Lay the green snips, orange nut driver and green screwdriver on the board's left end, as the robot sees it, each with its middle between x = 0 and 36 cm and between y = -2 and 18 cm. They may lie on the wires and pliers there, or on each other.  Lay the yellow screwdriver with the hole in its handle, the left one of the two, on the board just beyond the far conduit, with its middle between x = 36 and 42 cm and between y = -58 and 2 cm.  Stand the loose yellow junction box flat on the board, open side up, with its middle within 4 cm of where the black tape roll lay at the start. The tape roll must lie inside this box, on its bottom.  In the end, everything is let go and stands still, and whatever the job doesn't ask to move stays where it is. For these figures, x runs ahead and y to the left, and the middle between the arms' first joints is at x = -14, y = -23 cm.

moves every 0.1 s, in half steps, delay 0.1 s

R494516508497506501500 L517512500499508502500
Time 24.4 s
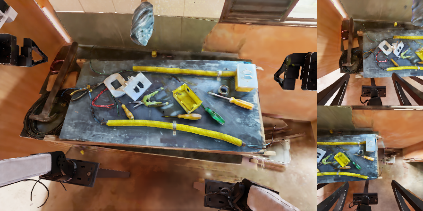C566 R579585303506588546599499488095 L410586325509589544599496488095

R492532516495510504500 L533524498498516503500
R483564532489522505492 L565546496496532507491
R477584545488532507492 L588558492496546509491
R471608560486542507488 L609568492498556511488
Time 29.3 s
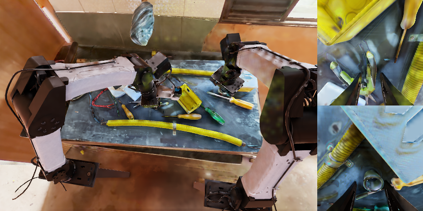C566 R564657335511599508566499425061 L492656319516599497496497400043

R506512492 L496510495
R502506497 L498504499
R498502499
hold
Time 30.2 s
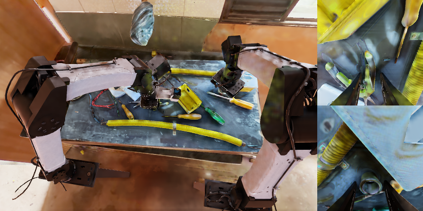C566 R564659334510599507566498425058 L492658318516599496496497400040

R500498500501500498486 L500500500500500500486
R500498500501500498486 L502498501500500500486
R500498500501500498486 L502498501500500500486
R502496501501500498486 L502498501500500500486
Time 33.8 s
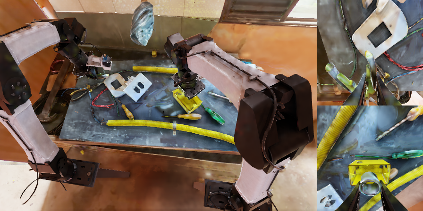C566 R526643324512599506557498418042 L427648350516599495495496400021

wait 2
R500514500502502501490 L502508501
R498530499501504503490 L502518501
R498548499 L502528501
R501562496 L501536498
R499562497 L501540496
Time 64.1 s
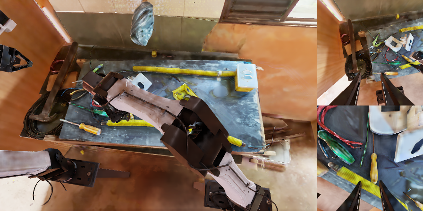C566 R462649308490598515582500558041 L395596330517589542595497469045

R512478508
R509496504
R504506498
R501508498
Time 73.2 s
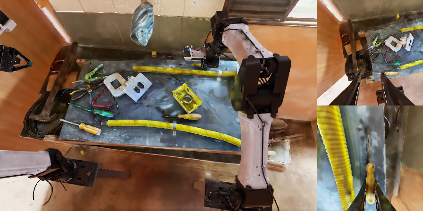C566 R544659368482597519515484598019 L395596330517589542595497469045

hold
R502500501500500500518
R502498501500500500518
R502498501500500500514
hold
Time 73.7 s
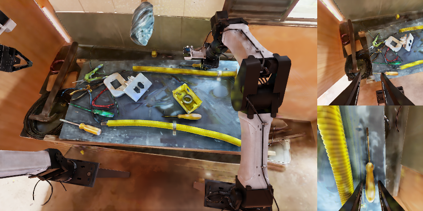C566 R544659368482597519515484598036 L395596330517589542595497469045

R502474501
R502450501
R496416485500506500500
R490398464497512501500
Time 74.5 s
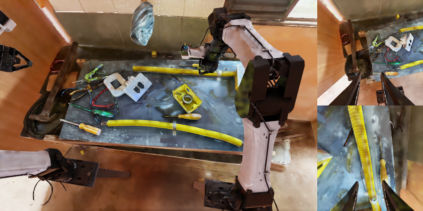C566 R538648350484598511532495594060 L395596330517589542595497469045

R448454385499590502521
R455466385497594501514
R466472404500586500514
R472470423502576501507
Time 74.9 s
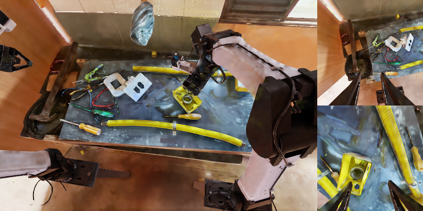C566 R527645328489599509565501576083 L395596330517589542595497469045

R485472454504558501507
R496476471506546499500
R503480488508530498500
R508480496508520498500
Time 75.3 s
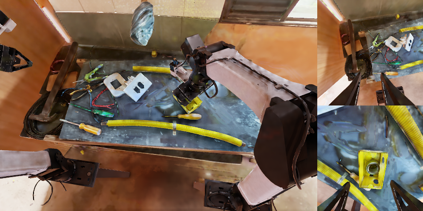C566 R524644321490599509580502560090 L395596330517589542595497469045

R509480501508512498500
R509478504511508498500
R508478503509506497500
R508478503509504497500
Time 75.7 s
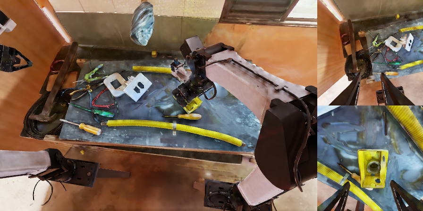C566 R524644321491599509582502557090 L395596330517589542595497469045

R508480503508504498500
R504490501
hold
hold
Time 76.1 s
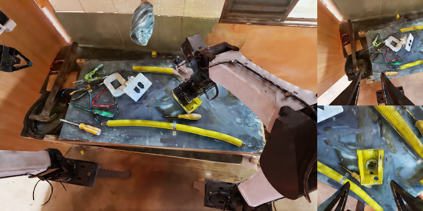C566 R525641321491599514583500555090 L395596330517589542595497469045

hold
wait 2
R497520508
R493538517
R493554517
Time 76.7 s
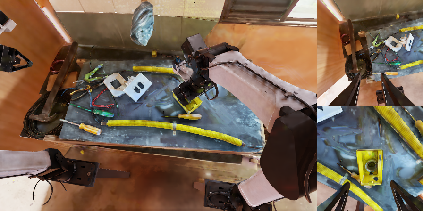C566 R525641322491599515583499555090 L395596330517589542595497469045

R494566515
R497562508
R497550508
R498538511
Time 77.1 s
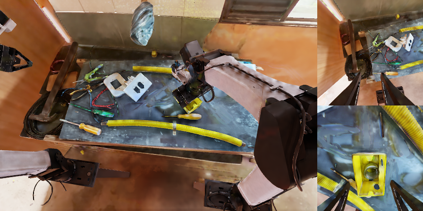C566 R525649323492599514583499555090 L395596330517589542595497469045

R497532508
R498530506
R499530502
R500528500
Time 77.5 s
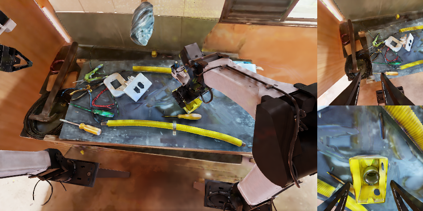C566 R524651324491598515583499555090 L395596330517589542595497469045

R501524498
R501522498
R501520498
R502520497
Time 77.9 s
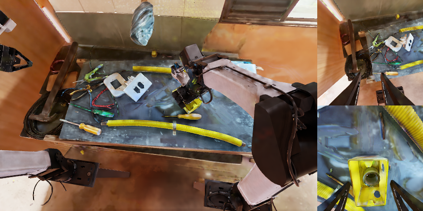C566 R524652325491598516583499555090 L395596330517589542595497469045

R502520497
R502516497
R501510498
hold
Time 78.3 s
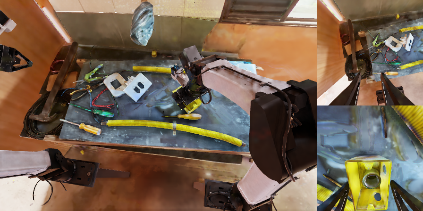C566 R524654324492599514583499555090 L395596330517589542595497469045

hold
hold
R500498500500498500495
R500500500500498500495
R500500500500498500490
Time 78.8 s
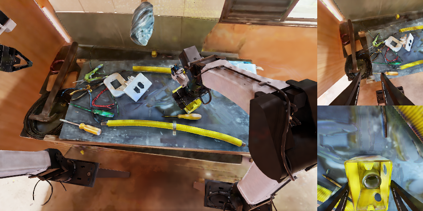C566 R524654324492599513583499555085 L395596330517589542595497469045

R502498501500500500490
R500500500500500500490
R502500501500500500490
R502498501500500500490
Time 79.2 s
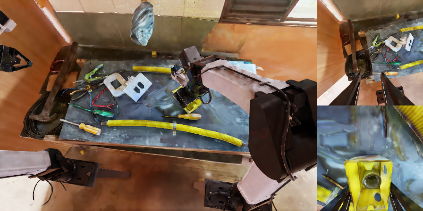C566 R524654324492599513583499555070 L395596330517589542595497469045

R500500500500500500490
R500498500500500500490
R500498500500500500495
R500500500500500500495
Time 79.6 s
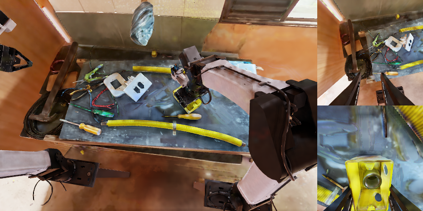C566 R524654324492599513583499555067 L395596330517589542595497469045

R503478502500500500495
R506456502500500500505
R547444513500494500500
R586440527503490502500
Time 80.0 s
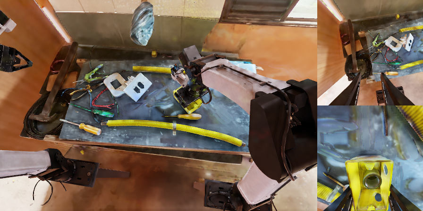C566 R525653324492599512583500556067 L395596330517589542595497469045

R632450536503486502500
R652458540506482502500
R632464534507476504500
R607474531507472504500
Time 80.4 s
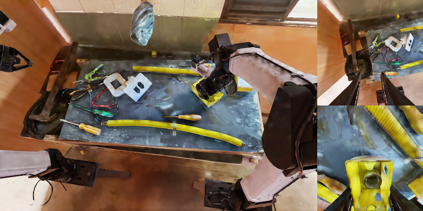C566 R547649330493599512583499556067 L395596330517589542595497469045

R566496520504474505500
R537518513501478506500
R511526505499484504500
R499524504501490506500
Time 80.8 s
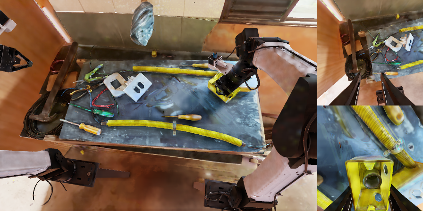C566 R560650332492599512577498563067 L395596330517589542595497469045

R495518504504494505500
R496518502503496507500
R496516502
R496516502
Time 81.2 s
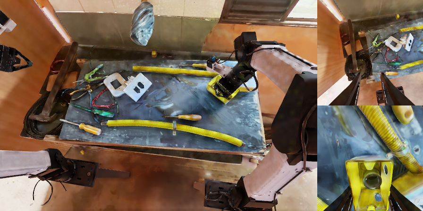C566 R560653333492599512575498566067 L395596330517589542595497469045

R497510501
R496506499
R496502499
R496502499
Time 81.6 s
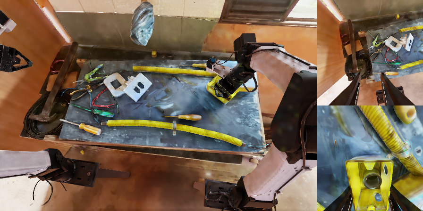C566 R560654333491599512574498567067 L395596330517589542595497469045

R497502498
R497502498
R497502498
R497502498
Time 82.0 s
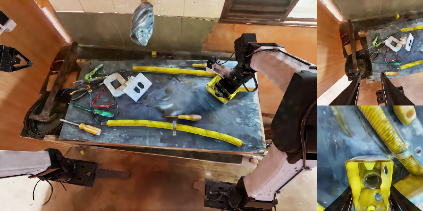C566 R560654333490599512575499567067 L395596330517589542595497469045

hold
hold
hold
R500500500500502500514
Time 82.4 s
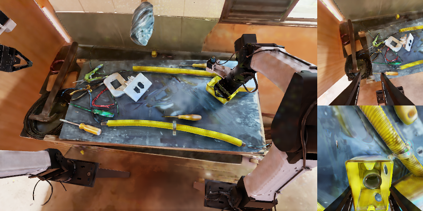C566 R560654333489599512574500567067 L395596330517589542595497469045

R500498500500502500513
R500498500498502499509
hold
R500478500
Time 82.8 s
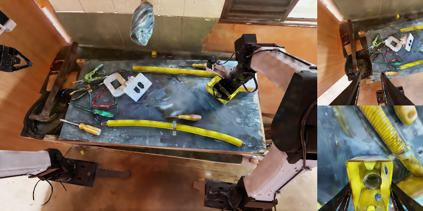C566 R560654333489599512575500567079 L395596330517589542595497469045

R502458501
R501418503
R501384503
R500358490514508507500
R496346473524516514500
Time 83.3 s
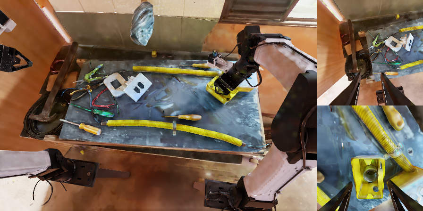C566 R560646334489599512575500566079 L395596330517589542595497469045

R495362465526520518500
R494388467524520518500
R491432474513516516500
R490458479507512514500
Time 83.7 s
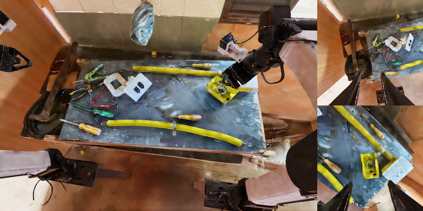C566 R560625330483595527581498559079 L395596330517589542595497469045

R493472486505508511500
R495476489506506506500
R497478493505504503500
R498478496506502502500
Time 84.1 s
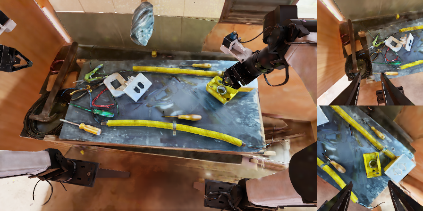C566 R559624329480594527582501557079 L395596330517589542595497469045

R498480496506502502500
R498480496
R499482497
R501488498
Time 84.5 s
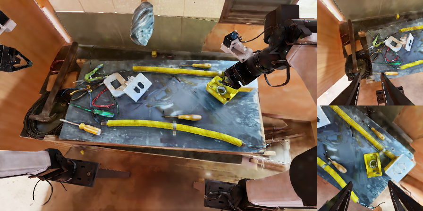C566 R559622329480593530583500556079 L395596330517589542595497469045

R500496500
hold
hold
hold
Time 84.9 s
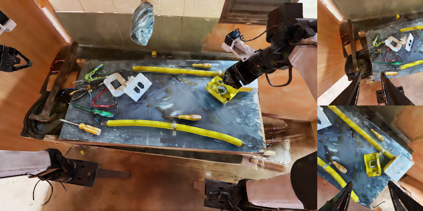C566 R559621329480593530583500556079 L395596330517589542595497469045

hold
hold
hold
hold
